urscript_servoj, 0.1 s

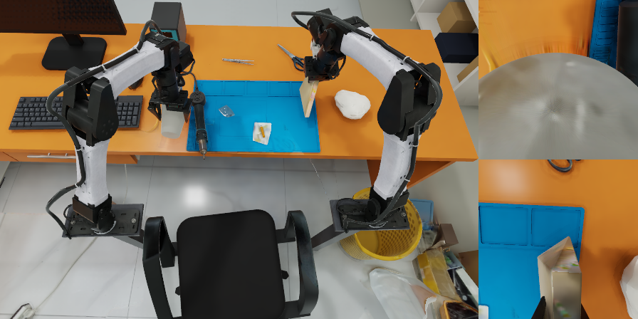R joints 21 119 106 -64 5 19, 431 -252 117, 24 0 -97, 2 -100 0, 19. L joints -30 124 107 -85 5 -23, 313 206 82, -22 4 -97, -10 -99 -2, 80. Camera -185 15 841, 42 -2 -91, -2 -100 1
servoj([0.3580, 2.0738, 1.8432, -1.1138, 0.0914, 0.3310]) # right
rq_move(202) # right
servoj([-0.5220, 2.1718, 1.8607, -1.4821, 0.0833, -0.4085]) # left
rq_move(34) # left

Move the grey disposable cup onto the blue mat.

rq_move(255) # right
servoj([-0.5206, 2.1455, 1.9025, -1.5066, 0.0869, -0.4061]) # left
rq_move(37) # left
